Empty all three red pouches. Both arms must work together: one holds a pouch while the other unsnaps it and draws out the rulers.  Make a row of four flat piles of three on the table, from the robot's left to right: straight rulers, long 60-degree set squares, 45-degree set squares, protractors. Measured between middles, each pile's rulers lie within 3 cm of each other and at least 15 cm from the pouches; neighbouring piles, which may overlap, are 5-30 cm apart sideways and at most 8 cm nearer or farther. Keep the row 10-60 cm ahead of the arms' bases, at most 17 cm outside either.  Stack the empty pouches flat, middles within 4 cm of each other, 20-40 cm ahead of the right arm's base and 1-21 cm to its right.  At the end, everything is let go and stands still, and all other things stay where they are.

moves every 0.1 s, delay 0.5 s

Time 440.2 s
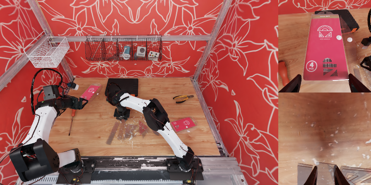C548 R470706369500600500600500494029 L411661379533565569594486468080

R500495497
R500497498
hold
hold
hold
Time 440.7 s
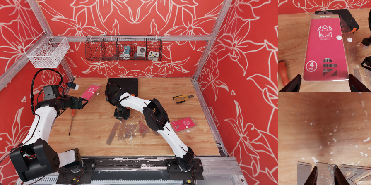C548 R471705369501600499600499494029 L411662379533565569594486468080

hold
R495499499501502501500
R490499497501504501500
R480498493501509501500
R471499489500513500500
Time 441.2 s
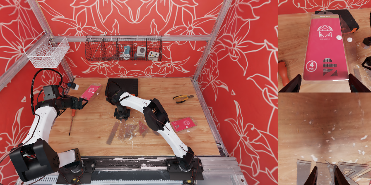C548 R471704368501600499600498494029 L411662379533565569594486468080

R470504487499514499500
R476509485498514498500
R489514488498512497500
R497516492498509497500
R501514497499506498500
R501514498499503499500
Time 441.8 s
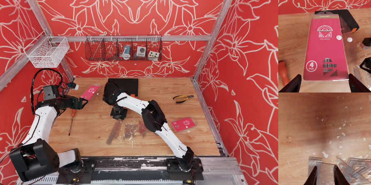C548 R464702368499600501599502486029 L411662379533565569594486468080

R501513499
R499510499
R498506501500501500517
R499506500500501500517
R499506500500501500511
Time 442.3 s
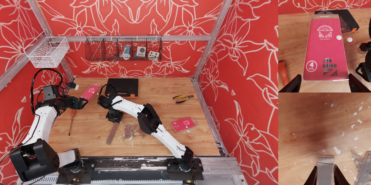C548 R459706364500600499597499476029 L411662379533565569594486468080

R499506500
R500504499
R500501499
R501489498
R501479498
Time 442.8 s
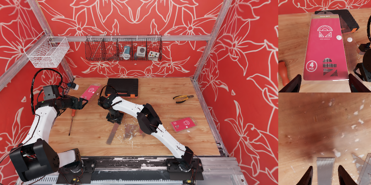C548 R459707364501600499597499475045 L411662379533565569594486468080

R506468490
R511461483
R517461476
R516452475
R510455483502499503500
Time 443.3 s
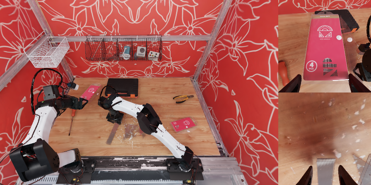C548 R459707364501600499597499474045 L411662379533565569594486468080

R505465490502500504500
R504478495
R504486496
R503485497
R502483498
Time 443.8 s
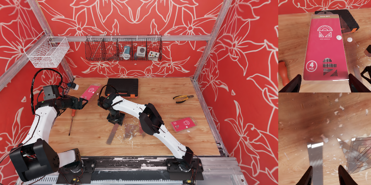C548 R463700358504600497597496475045 L411662379533565569594486468080

R502483498
R502484498
R501487498
R501492498
hold
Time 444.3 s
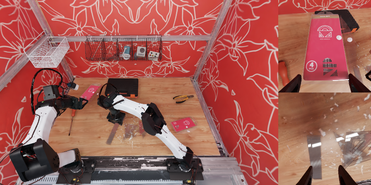C548 R464697357503600498597497474045 L411662379533565569594486468080

R500503499
R500504499
R499503500
R499503500
R499502500
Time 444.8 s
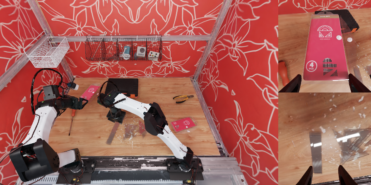C548 R464692357500600499597500474045 L411662379533565569594486468080

R499503500
R499502500
R499502501
R499502501
R511502504501499499500
R522502506
R546501513504497500500
R561491522507496503500
R572483532511495506500
R572482538513493507500
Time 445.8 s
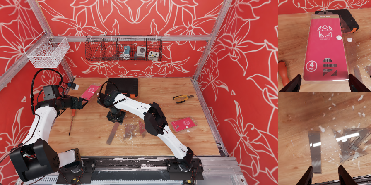C548 R464692356501600499597499474045 L411662379533565569594486468080

R572489537514491505500
R572495534513490503500
R573498533512489501500
R575496533512489501500
R576495533512488501500 L510502498501503501490
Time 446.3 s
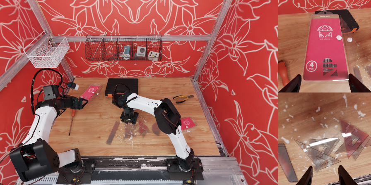C548 R488695358506600497596494474045 L411662379533565569594486468080

R578495532512488500500 L520505496501505501490
R578495531512487499500 L544511491501511501490
R578496530511486498500 L561513487501515501490
R575496530511485498500 L572515485502518501490
R571495532511485498500 L573516486502517501490
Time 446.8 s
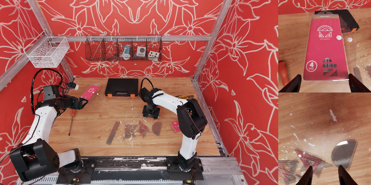C548 R521694368502600505597499477045 L411662379533565569594486468080

R546486543512484498490 L572516488502516501490
R524477554513483498490 L572515490503515501490
R498468570514482498494 L572515492503514500490
R486466574514484499500 L572518493503514500490
R485474557510488499500 L573517494504514500490
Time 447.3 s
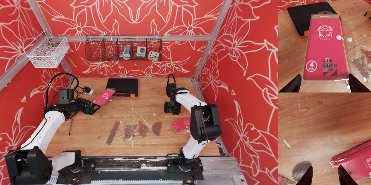C548 R555694377503599514598500481045 L434668373548565559584486447080

R486483538506491499500 L575516494504515500490
R493494517502494500500 L577513495505514499490
R497499509501496500500 L580506498506513498490
R499501505 L584497502507509496490
R499500506 L586495503507506495490
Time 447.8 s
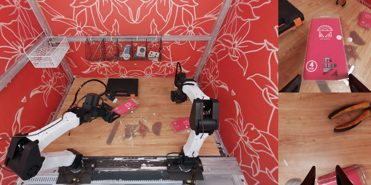C548 R562683399502596530600499495036 L466676365562566541564487424080

R499500506 L586496502507504496490
R499500507 L584499501506503497490
R499500507 L584501501505502498490
R499500506 L583503500504502498490
R500499505 L579507499503502499490
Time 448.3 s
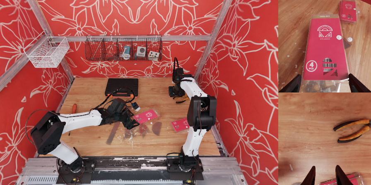C548 R560681404501595532600499500036 L498686358568568525544488411080

R500498504 L574511498502502500490
R500498503 L560520498
R501498502 L549527499
L533533500500498503490
L524534501500497503490
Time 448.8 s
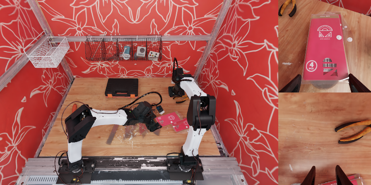C548 R559681405500595532600499502036 L534689356573565521534492406080

L513529502500497502490
L508522503
L507512504
L505510503
L504510502501498500515
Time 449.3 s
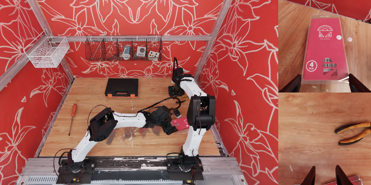C548 R559681406500594533600499503036 L558698354574565519530493405080

L503509502501498501515
L502509502501498501513
L502509501
L502508501
L502509501
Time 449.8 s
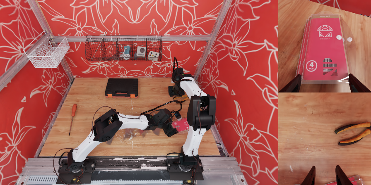C548 R559681406500594533600499503036 L559703354574565519531492405080

L502508501
L502504501
L501502501
L500502500
L499502499
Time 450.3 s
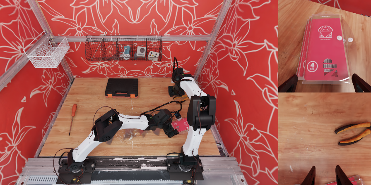C548 R559681406500594533600499503036 L559703355573565520532493406093

L499502499
L499502499
L499502499
L499502499
L499502499
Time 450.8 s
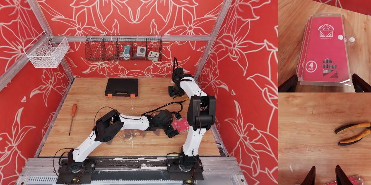C548 R559681406500594533600499503036 L560704355573565521533494406093

L499502499
hold
L499497499
L499492499
L494479501
L488467502
L470452507
L453436511
L439426519502499497500
L433423527503497496500
L427438530503493498500
L423455528502490501500
L421467527500488504500
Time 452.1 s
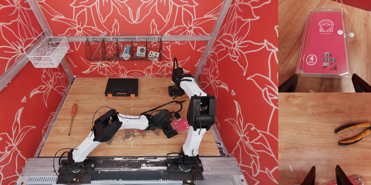C548 R559681406500594533600499503036 L555703354570569520534493406093

L420471528500486505500
L419469530501484505500
L417469530501484505500
L416470530501484506500
L415472529501484506500
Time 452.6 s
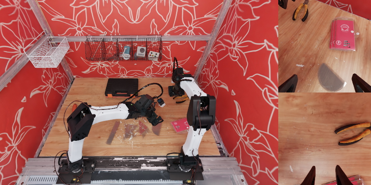C548 R559681406500594533600499503036 L528681365567569528545493411093

L415475527501484507500
L416476524500484508500
L422477521500486507500
L429474520501487507500
L451474512503492504500
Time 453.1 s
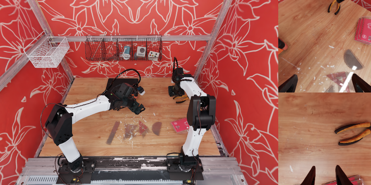C548 R559681406500594533600499503036 L497672380555573541565494424093

L469475505504496503500
L485479498504500501500
L492481497505502500500
L495481497505502500500
L496480498505502499500
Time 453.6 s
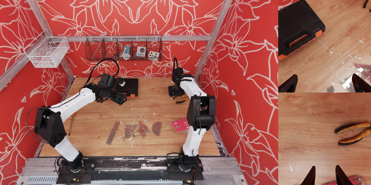C548 R559681406500594533600499503036 L467668392537579549582497443093

L496480498506501499500
L496480499506501499500
L497482499505501499500
L497488500504501499500
L498495501
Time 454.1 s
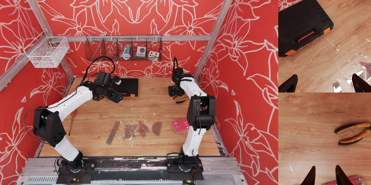C548 R559681406500594533600499503036 L462667393533581549583499445093

hold
L501502500
L501502500
L501502500
L501502500
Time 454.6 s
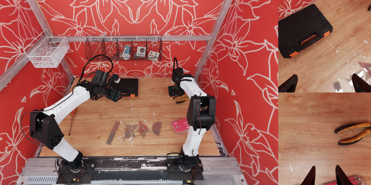C548 R559681406500594533600499503036 L461661392534578552583501444093

L501502500
L501502500
L501502500
L501502500
L501502500
L500502499
L500503499
L500503499
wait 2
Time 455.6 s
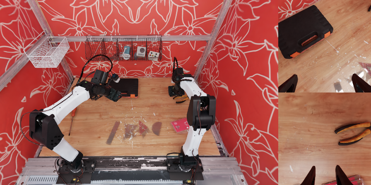C548 R559681406500594533600499503036 L461661393535578553582501443093

hold
hold
hold
hold
hold
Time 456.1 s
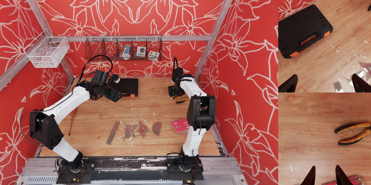C548 R559681406500594533600499503036 L461662393535578552582501443093

done
